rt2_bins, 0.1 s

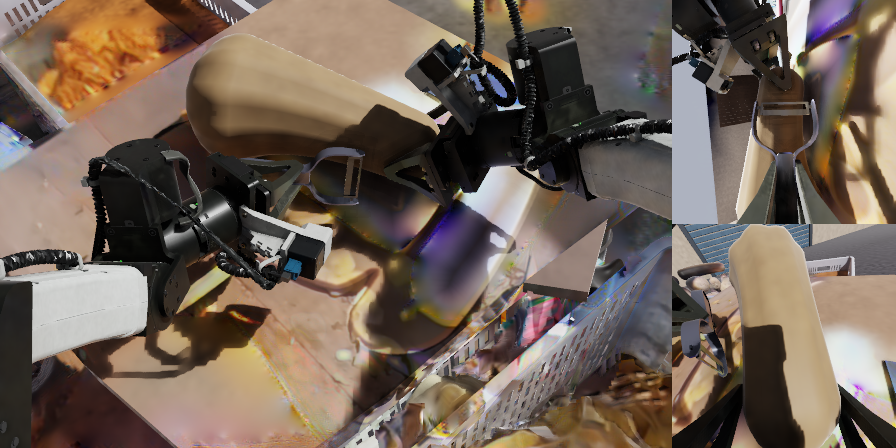R 600 -23 44, 41 82 -39, 85 -50 -17, 86. L 550 108 80, 64 -70 -32, -21 25 -95, 17. Camera 17 2 702, 60 8 -80, -6 -99 -15

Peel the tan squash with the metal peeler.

0 128 128 128 127 128 128 129 128 128 128 128 128 128 255
